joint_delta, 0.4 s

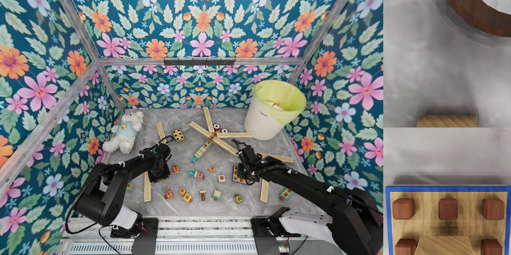R joints 29 74 40 -41 10 43, 229 -213 59, 28 -4 -96, -25 -97 -4, 31. L joints -21 91 45 -43 1 -44, 223 223 13, 0 0 -100, 39 -92 0, 30. Camera -46 62 799, 62 0 -78, 0 -100 0

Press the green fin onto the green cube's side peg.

R503507501500505503469 L500500500500500500470
